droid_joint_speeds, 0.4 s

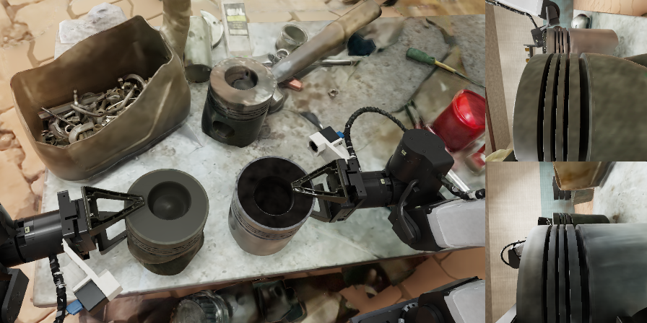R joints 3 87 14 56 -77 75, 228 -136 148, 15 99 -6, -2 -6 -100, 60. L joints -12 98 21 67 72 98, 253 97 145, 9 -99 -6, -4 5 -100, 59. Camera 62 63 634, 43 -24 -87, -26 -96 14

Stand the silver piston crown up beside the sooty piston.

[0.00, 0.02, 0.00, 0.04, -0.01, 0.02, 0.79, 0.00, 0.00, -0.01, 0.01, 0.01, -0.01, 0.79]
